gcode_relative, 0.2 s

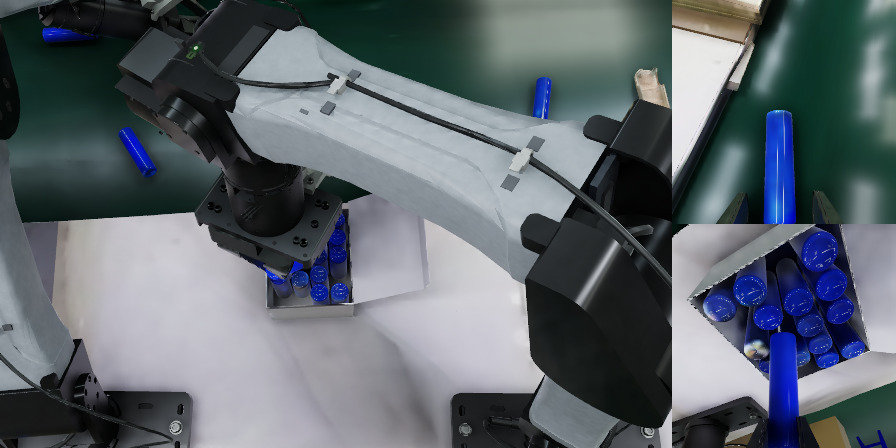R 138 37 119, -25 1 -97, -40 -91 9, 17. L 468 146 2, 24 -72 -65, -94 -33 2, 39. Camera -21 -26 685, 33 2 -94, 1 -100 -2

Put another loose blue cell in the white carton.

T1 G91 G1 X6.3 Y-5.7 Z-3.7 A3.7 B5.7 C0.0 S2.8
T2 G91 G1 X0.0 Y0.0 Z0.0 A0.0 B0.0 C0.0 S38.3
